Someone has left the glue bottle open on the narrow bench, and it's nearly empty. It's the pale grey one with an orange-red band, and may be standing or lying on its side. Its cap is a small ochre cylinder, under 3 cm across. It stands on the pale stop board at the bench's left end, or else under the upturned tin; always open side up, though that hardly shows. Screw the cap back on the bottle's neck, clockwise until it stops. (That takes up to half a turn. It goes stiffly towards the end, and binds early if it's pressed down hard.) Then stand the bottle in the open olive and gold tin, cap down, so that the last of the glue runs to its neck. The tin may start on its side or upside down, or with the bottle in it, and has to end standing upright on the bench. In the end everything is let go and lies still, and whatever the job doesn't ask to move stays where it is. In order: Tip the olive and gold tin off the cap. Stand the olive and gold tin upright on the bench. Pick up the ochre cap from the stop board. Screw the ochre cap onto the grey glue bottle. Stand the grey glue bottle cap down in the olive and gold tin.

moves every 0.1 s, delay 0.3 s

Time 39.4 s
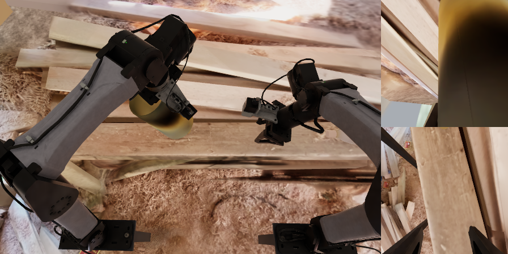C566 R541672322451587504525510596058 L475636340486587547428523435011

R463500529516522500500 L465507495503503518490
R462502529516522502500 L468507497504503517490
R474500527514518502500 L473500497504502513490
R472499525513518504500 L477499496503502512490
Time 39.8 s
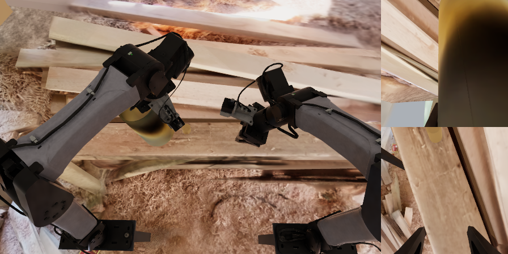C566 R528675323456589514538504592056 L467643338473585546422508438011

R468499522513518506500 L480497496503502510490
R460500519513519508500 L480501495503502511490
R457498515513518510500 L479499493502501510490
R463495517513518510500 L480493494502501508490
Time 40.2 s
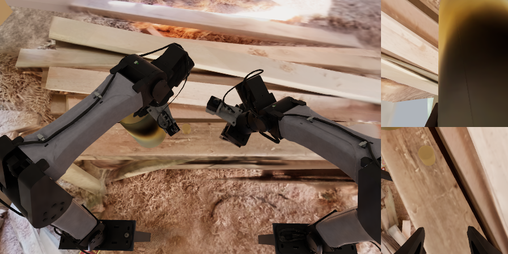C566 R520676326456587524548501588056 L465647339468582547421504439011

R470491518513517510500 L483489494502501507490
R474489518512515510500 L483489493501501506490
R481490516511513509500 L482489492501501507490
R484491514510512508500 L482490492501501507490
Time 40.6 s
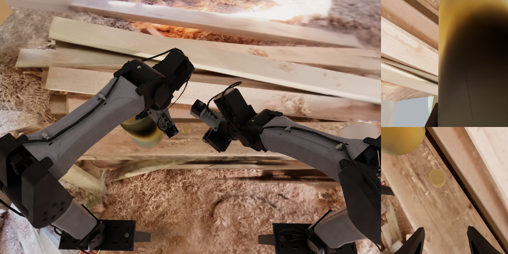C566 R506678325453582531557501582056 L464649340466581548420502440011

R486491513510511507500 L484490493501500506490
R486491512510510506500 L488493495500500504490
R487491511510509506500 L492498496498500503490
R488491511510509506500 L495502495497500503490
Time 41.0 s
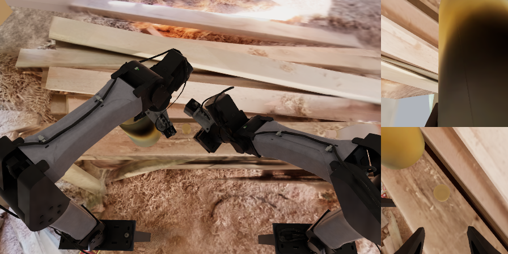C566 R502678325451579536562503579056 L462648339464579550420501440011

R489491511510508506500 L497503496498500502490
R490491511509508506500 L498502497
R493491512509507505500 L499502499
R495491512509507504500
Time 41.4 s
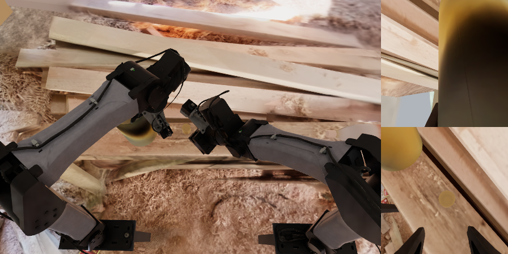C566 R498678325450578538564504577056 L461646338463578551419499441011

R496491512509506503500
R496491511509506503500
R496492511509505503500
R497492511508505503500
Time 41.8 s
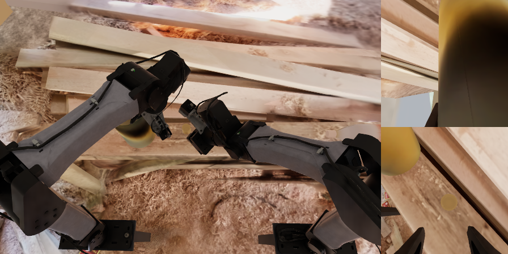C566 R497678325449576539566505575056 L460647338462578550419498441011

R497491511507504503500
R497490510506503503500
R497493506504501502500
R498496502
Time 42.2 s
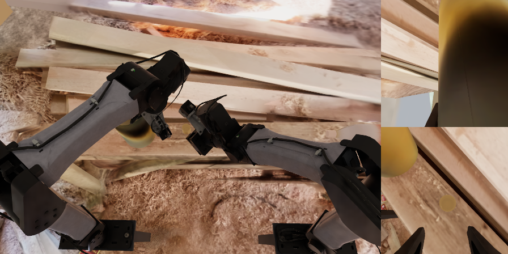C566 R497678326450574545568502573056 L460647338462578550419498441011

R499498500
hold
hold
hold
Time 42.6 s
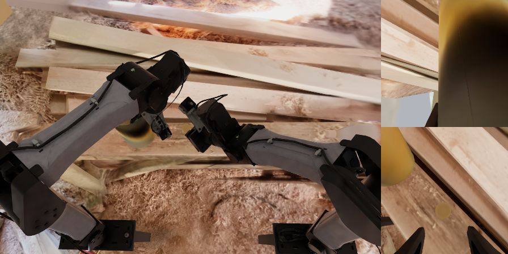C566 R496676328450572548569500572056 L460647338462578550419498441011

R496507502 L501505500
R492513504 L501509500
R488520507 L501512501
R487520509 L502511503
R486513511 L504509504502500498490
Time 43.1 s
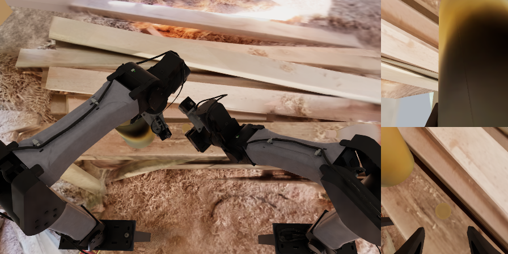C566 R496677328450572548569500572056 L460648337461578549419496441011

R485504513502500503500 L504506505502500497490
R484498514503500504500 L504504505502500497490
R485496514503500504500 L504503504502500498490
R486496513503500504500 L504504503
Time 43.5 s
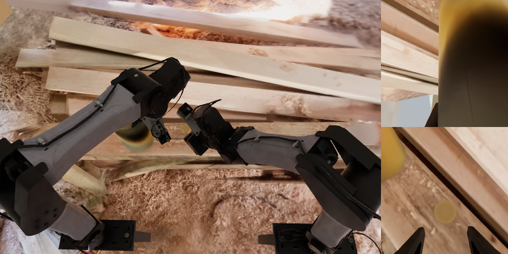C566 R495686328452575546569500572056 L459652336460578548419495441011

R487497512502500503500 L503505503
R487498511502500503500 L503505503
R487498511502500503500 L503505503
R489496510502500503500 L503505503
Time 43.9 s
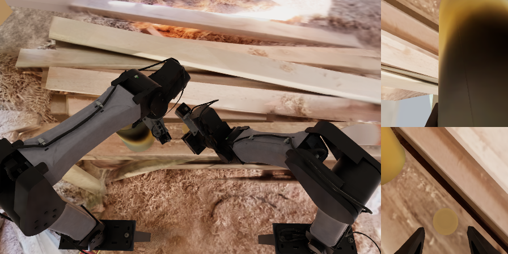C566 R493688330451574546569500572056 L459652337461578549419496441011

R490494509502500503500 L503505502
R491494508501500502460 L503505502500500499530
R492494508501500502460 L503505502500500499530
R492494507501500502463 L503504502500499499522
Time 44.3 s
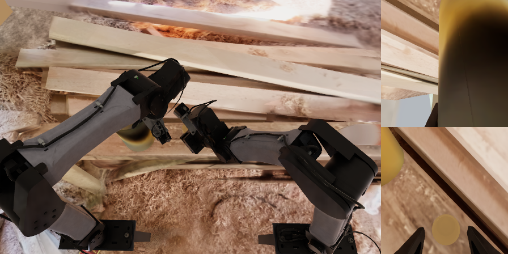C566 R492689331451573547569500572056 L459652337461578549419497441011

R493494506501500502474 L502503501
R494495505501500502474 L501503501
R496497503500500501474 L501503501
R498499501 L501503500
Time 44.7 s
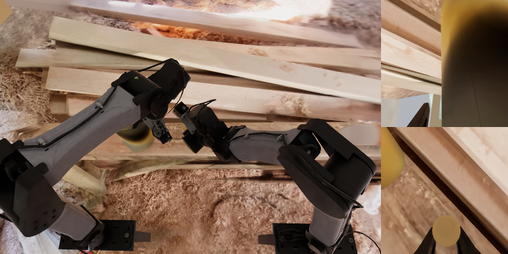C566 R490688332450573547569500572027 L460652337461578550419498441039

L502502500
hold
hold
L501498501
